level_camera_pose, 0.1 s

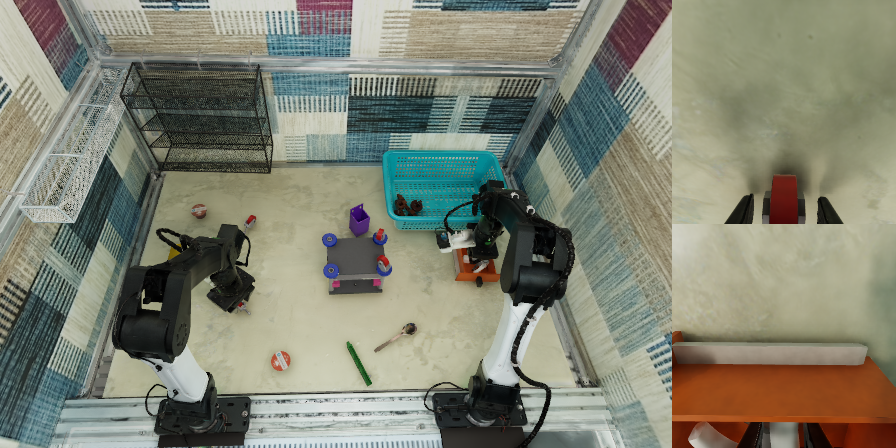R 388 952 558, -1 100 -2, 3 2 100, 25. L -232 961 421, 6 100 -5, 59 0 80, 36. Camera 982, 1 82 57, 100 -1 0
R597738390499600498503502600025 L442740355506600495559500580036

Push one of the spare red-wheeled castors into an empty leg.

R597732390499600500503500600024
